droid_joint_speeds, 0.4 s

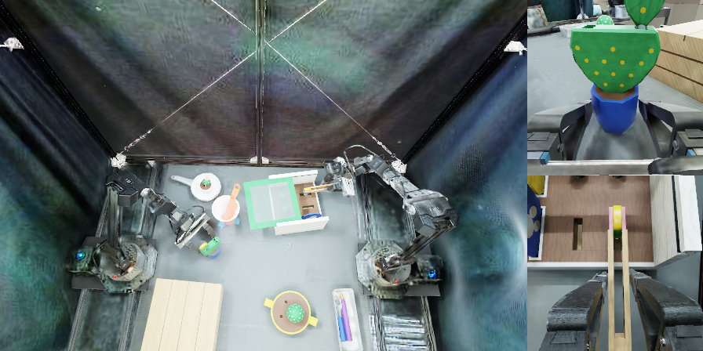R joints -77 6 33 50 60 -116, 292 -255 82, -11 65 -75, 98 17 1, 19. L joints 55 28 53 -83 79 172, 57 166 30, -64 -74 -20, -76 65 -1, 52. Camera -210 -10 1220, 43 -1 -90, 2 -100 2

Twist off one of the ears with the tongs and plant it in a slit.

[0.00, 0.04, 0.02, 0.02, -0.03, -0.05, 0.89, 0.00, 0.00, 0.00, 0.00, 0.00, 0.00, 0.39]
